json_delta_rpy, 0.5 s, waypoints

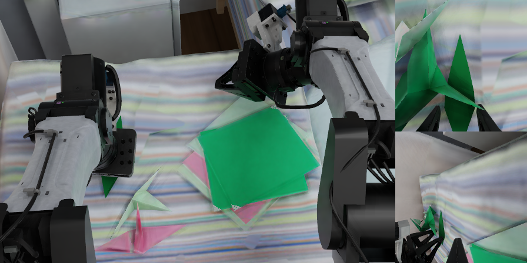R 538 -134 70, 38 68 -63, -16 -63 -76, 0. L 471 61 22, 28 -9 -96, -29 -96 0, 46. Camera 63 13 810, 47 -11 -87, -22 -98 0

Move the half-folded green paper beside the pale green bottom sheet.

{"right": {"rotation": {"roll": -0.1, "pitch": 0.0, "yaw": -0.1}}, "left": {"position": {"x": -1.0, "y": 0.0, "z": -13.2}, "rotation": {"roll": 0.1, "pitch": 0.0, "yaw": -0.1}, "grip": 0.50}}
